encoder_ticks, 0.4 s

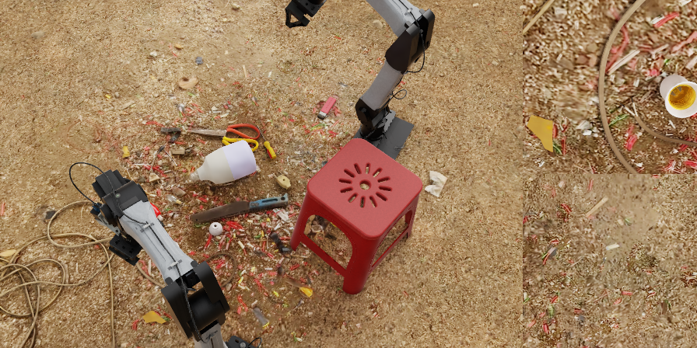R joints -12 78 98 -84 -5 -11, 276 -443 298, 45 0 -89, 0 -100 0, 92. L joints -23 94 89 -80 0 -22, 285 276 178, 8 -4 -100, -3 -100 4, 65. Camera -252 659 1452, 27 -46 -85, -86 -50 0
1909,2931,3158,1094,1986,1925,92,1785,3118,3064,1139,2053,1802,65

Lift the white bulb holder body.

1909,2931,3158,1094,1986,1925,92,1645,3258,3074,1194,2051,1605,64
